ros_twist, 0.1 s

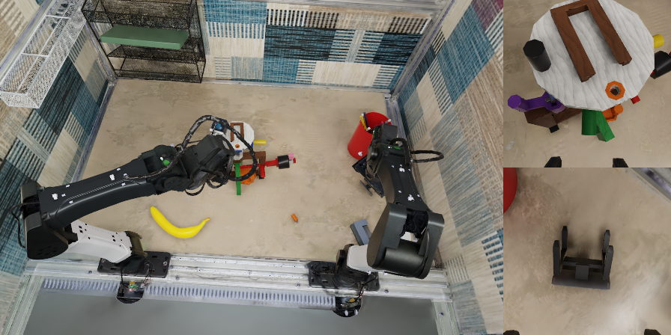R 275 -395 108, 25 -28 -93, -78 -62 -2, 73. L 232 59 247, 66 -25 -70, -32 -95 4, 31. Camera -184 -28 946, 49 1 -87, 6 -100 2

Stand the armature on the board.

right_twist: {linear: {x: 0.019, y: -0.009, z: -0.021}, angular: {x: -0.03, y: 0.01, z: -0.11}}
right_gripper: {position: 0.074}
left_twist: {linear: {x: 0.000, y: 0.000, z: 0.000}, angular: {x: 0.00, y: 0.00, z: 0.00}}
left_gripper: {position: 0.031}
